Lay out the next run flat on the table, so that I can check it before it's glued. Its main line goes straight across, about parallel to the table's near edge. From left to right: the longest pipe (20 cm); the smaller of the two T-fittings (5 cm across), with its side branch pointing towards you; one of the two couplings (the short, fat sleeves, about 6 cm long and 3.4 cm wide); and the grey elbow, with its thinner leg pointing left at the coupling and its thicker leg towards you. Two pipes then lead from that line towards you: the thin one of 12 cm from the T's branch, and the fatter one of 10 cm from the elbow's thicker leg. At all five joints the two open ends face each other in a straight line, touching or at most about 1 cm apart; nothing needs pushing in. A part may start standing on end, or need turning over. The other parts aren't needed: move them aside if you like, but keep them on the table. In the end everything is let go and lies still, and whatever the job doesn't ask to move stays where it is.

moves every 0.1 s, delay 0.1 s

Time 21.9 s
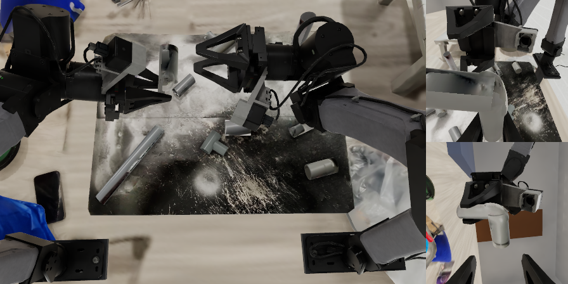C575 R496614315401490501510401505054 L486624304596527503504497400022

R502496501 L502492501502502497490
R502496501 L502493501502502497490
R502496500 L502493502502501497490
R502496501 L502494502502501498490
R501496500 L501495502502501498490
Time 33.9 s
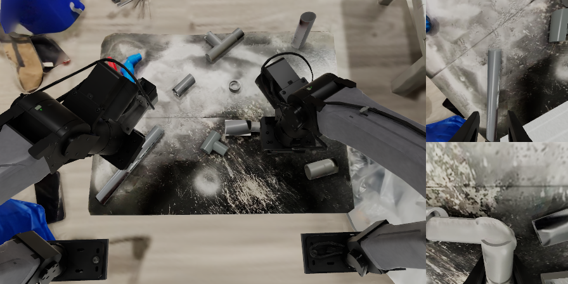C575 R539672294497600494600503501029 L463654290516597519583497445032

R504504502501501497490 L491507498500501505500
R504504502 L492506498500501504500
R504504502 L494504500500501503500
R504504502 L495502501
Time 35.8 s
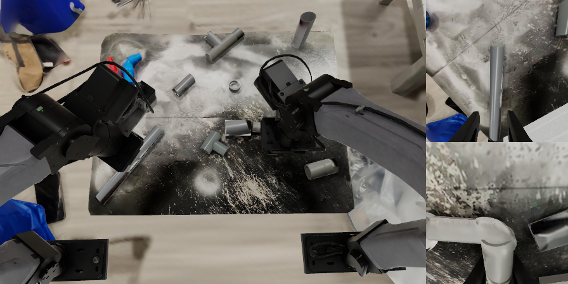C575 R540674294500600494600500500029 L462655290513597519582499443032

R501502499499500500532
R501502499499500500532
R501502499499500500528
hold
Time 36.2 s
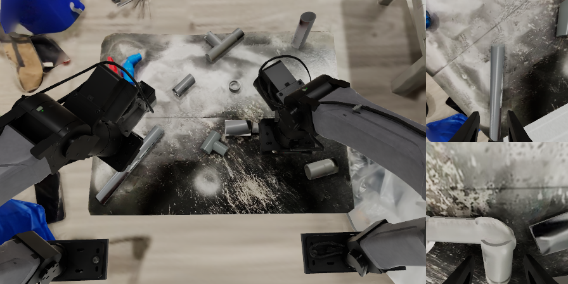C575 R540674294501600494600499500059 L462655290513597519583500444032

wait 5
R499488502501500501500
R497476505503500502500
R497461504503500502500
R498446503503500502500
R501428499502500502500
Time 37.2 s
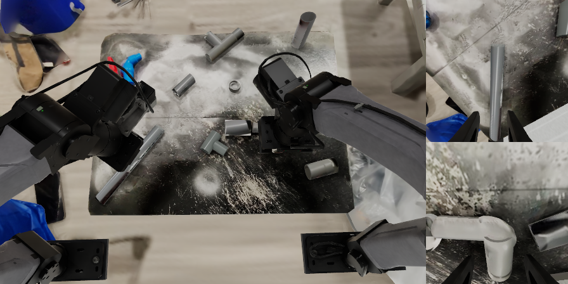C575 R539671295500600495600500500059 L462655290513597519583500444032

R505419492
R505419492499499504500
R504422492498498507500
R496445515503497512500
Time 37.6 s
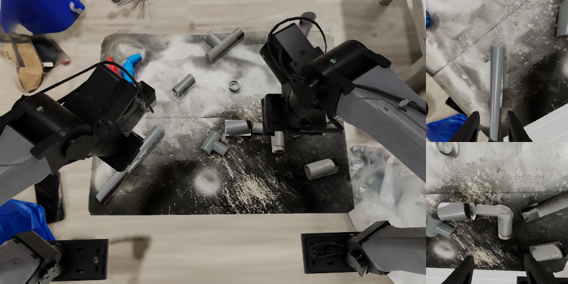C575 R537649299496600501600504500059 L462655290513597519583500444032

R489464538508496517500
R489490555515495521500
R487508567520493524500
R490510578530491525500 L503494502501498502500
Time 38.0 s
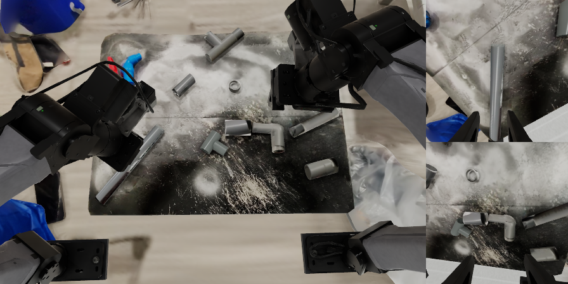C575 R538641309483598508598517500059 L462655290513597519583500444032

R492504584537489525500 L505488503502497504500
R497490586545487523500 L523481505500496505500
R502477587551486521500 L541477506498495505500
R510466579555486516500 L561482506494494506540
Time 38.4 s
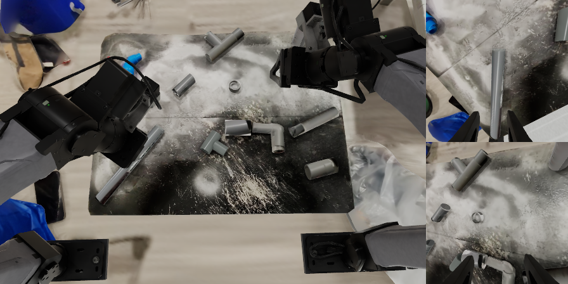C575 R541651328464588531593535509059 L465652292510597520583503444032

R516457572558486512500 L569489503492492507540
R523449559560486506500 L572499500490491508531
R528442549562486502500 L570505497489491509511
R530443535562487497500 L555515494489492508506
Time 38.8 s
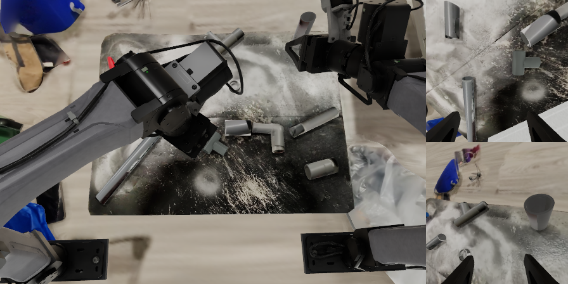C575 R550650344454565560589536529059 L491649296505599515583504445079

R530445523561487493500 L542523491489493507500
R521462513552489491500 L519534487490494506500
R513474507545490490500 L509540488492495504500
R503489506535491492500 L504535489495496502500
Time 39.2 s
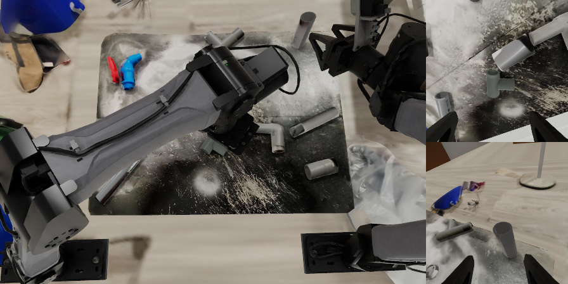C575 R562649349452538579588518545059 L505657297498600508585506448082

R499498505527493494500 L506530492497497500500
R498504506522494496500 L507521497498499498500
R499507505519495497500 L506515500498501498500
R499507507517498498500 L505511499
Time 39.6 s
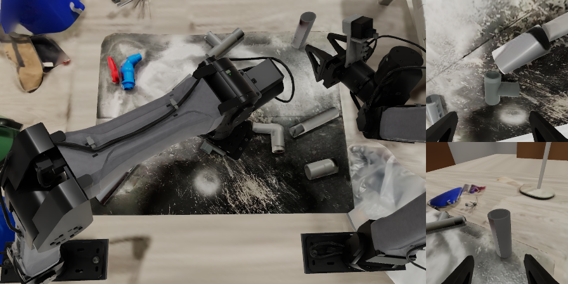C575 R562659350450530581586510550059 L503663296496600506586507449082

R499505508515500499500 L505510498
R499492509515500499500 L505510496
R500483511516500499500 L505510496
R501475511515500499500 L504510496
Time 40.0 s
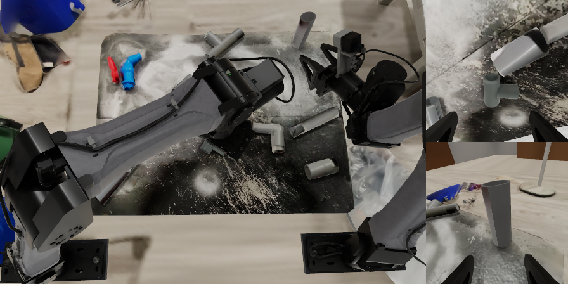C575 R562669350450528582586508550059 L504663296497600507586506449082

R501475510513500499500 L504509496
R500479507510500500500 L504509496
R500483504508500500500 L504509496
R500483504508500500500 L504509496
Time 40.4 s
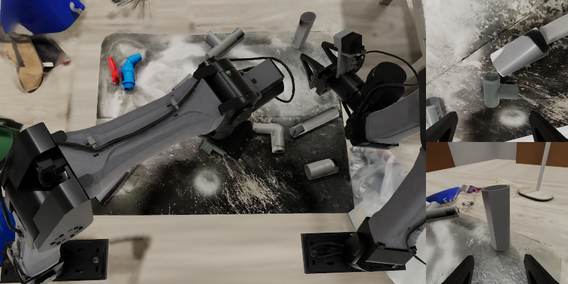C575 R562668351450525583586506550059 L504663296497600507586506449082

R500484503508500500500 L504509496
R500484503508500500500 L504509496
R499485503507500500500 L504509496
R499486503507500500500 L504508496
